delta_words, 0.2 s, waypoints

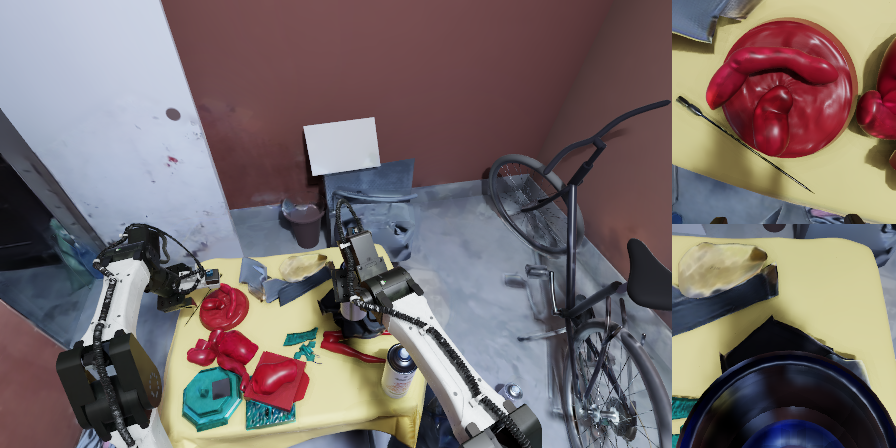R 34 637 444, -11 76 64, 98 -1 18, 68. L -378 739 468, 19 94 29, 21 25 -95, 51. Camera 889, -1 72 70, 100 2 0

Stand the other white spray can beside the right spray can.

R right 5 down 10 near 68 tipaway 5 cw 5 tipleft 2 close 11 L right 0 tipaway 0 open 1
